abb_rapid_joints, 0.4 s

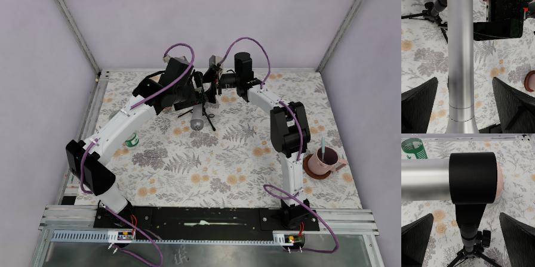R joints 20 127 100 9 -69 -17, 466 26 190, 0 99 -11, 100 0 0, 81. L joints -38 95 99 -47 -7 -44, 350 32 266, 65 -33 -68, -1 -90 44, 67. Camera -183 -4 945, 51 3 -86, 2 -100 -2
T_ROB_R: MoveAbsJ [19.6,127.4,99.9,9.2,-69.4,-16.9], vmax, fine, tool0;
T_ROB_R: g_MoveTo 80.9;
T_ROB_L: MoveAbsJ [-37.5,94.7,98.8,-47.1,-7.3,-43.7], vmax, fine, tool0;
T_ROB_L: g_MoveTo 67.2;

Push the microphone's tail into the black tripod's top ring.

T_ROB_R: MoveAbsJ [17.0,124.4,98.6,6.0,-69.4,-18.9], vmax, fine, tool0;
T_ROB_R: g_MoveTo 81.8;
T_ROB_L: MoveAbsJ [-37.8,94.5,99.0,-48.6,-7.4,-43.6], vmax, fine, tool0;
T_ROB_L: g_MoveTo 81.6;
